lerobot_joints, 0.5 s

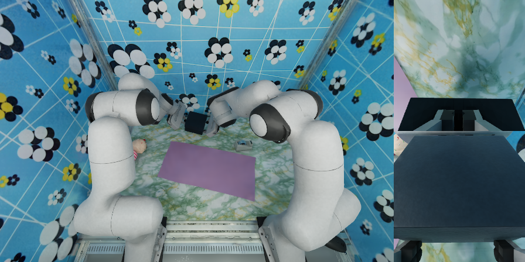R joints 27 36 -1 -110 84 148 -81, 578 11 80, 16 65 -74, 97 -23 1, 69. L joints 0 37 -6 -104 -48 125 -4, 609 151 96, -12 -65 -75, 98 -19 1, 8. Camera -114 66 881, 63 1 -77, 0 -100 -1
{"right_j1.pos": 26.7, "right_j2.pos": 36.4, "right_j3.pos": -1.1, "right_j4.pos": -109.8, "right_j5.pos": 84.4, "right_j6.pos": 148.3, "right_j7.pos": -80.5, "right_grip.pos": 89, "left_j1.pos": 0.2, "left_j2.pos": 37.2, "left_j3.pos": -6.1, "left_j4.pos": -104.0, "left_j5.pos": -48.3, "left_j6.pos": 125.0, "left_j7.pos": -3.9, "left_grip.pos": 10}

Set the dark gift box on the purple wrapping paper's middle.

{"right_j1.pos": 27.9, "right_j2.pos": 27.2, "right_j3.pos": 0.6, "right_j4.pos": -122.6, "right_j5.pos": 87.6, "right_j6.pos": 148.3, "right_j7.pos": -86.1, "right_grip.pos": 90, "left_j1.pos": -2.0, "left_j2.pos": 28.1, "left_j3.pos": -10.1, "left_j4.pos": -121.5, "left_j5.pos": -56.6, "left_j6.pos": 133.8, "left_j7.pos": -0.6, "left_grip.pos": 11}
